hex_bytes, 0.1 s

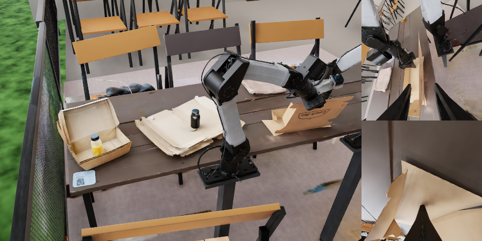R 577 815 1189, -25 97 -7, 62 10 -78, 0. L 505 622 1018, 65 61 46, 20 44 -87, 45. Camera 831, 0 57 82, 100 0 0

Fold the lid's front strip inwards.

800800800800800800FFF7C88088458077E581CBDD
